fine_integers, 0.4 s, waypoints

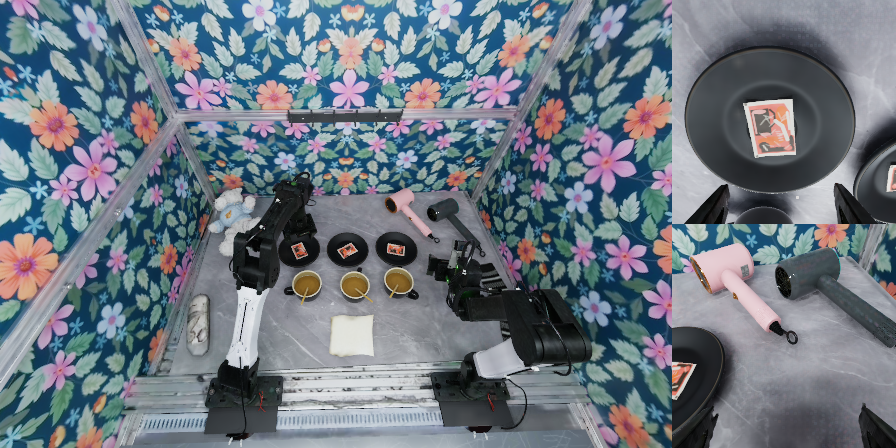R 369 -323 80, 91 -10 -41, -12 -99 -4, 96. L 454 178 90, 3 0 -100, 33 -94 1, 67. Camera -126 67 876, 64 -2 -77, -2 -100 0
36875,-32284,8025,25996,-1909,16848,9620,45364,17787,8967,30919,5267,521,6655

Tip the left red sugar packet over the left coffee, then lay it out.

36877,-32284,8029,25994,-1910,16850,9620,45855,18440,7896,30687,6540,-133,6586
